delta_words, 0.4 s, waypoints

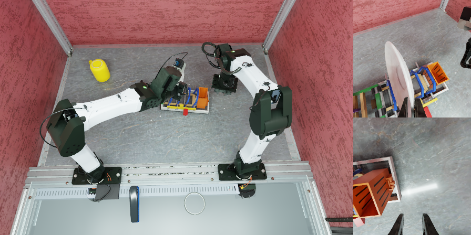R 203 785 529, 2 99 10, 97 0 -24, 25. L 16 707 519, 41 59 70, 88 -4 -48, 7. Camera 917, 0 89 46, 100 0 0

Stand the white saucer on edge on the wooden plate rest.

R right 0 tipaway 0 open 1 L right 5 down 16 near 3 tipnear 2 cw 1 tipleft 1 close 7
